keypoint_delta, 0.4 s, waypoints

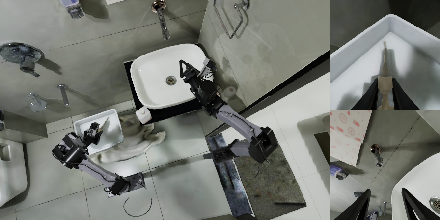R 91 849 445, -43 3 90, 48 85 21, 65. L -440 1327 207, 35 69 64, 89 -2 -46, 28. Camera 1193, 0 97 26, 100 0 0

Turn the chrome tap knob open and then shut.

R499500499502499502501500502 L501504496477501513527499487
